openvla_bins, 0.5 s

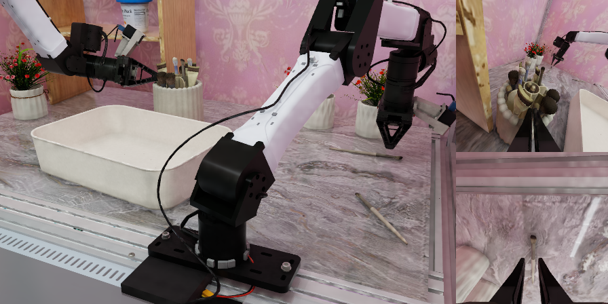R 350 -23 932, 3 88 48, -38 45 -81, 21. L -183 -189 1085, 99 14 8, 7 9 -99, 4. Camera 378, 0 -92 -39

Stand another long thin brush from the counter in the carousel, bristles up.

127 145 135 127 129 128 59 128 128 128 128 128 128 13
